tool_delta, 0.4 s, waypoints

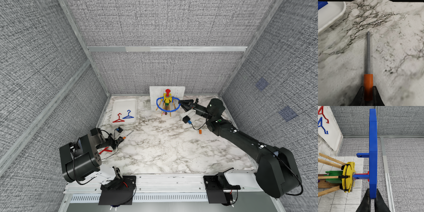R 128 473 422, -86 -1 51, 1 -100 0, 7. L -278 782 323, 49 73 47, 72 -3 -69, 13. Camera 796, 0 77 64, 100 0 0

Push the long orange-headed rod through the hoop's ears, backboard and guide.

R500500500500500500493 L503498498500500501487
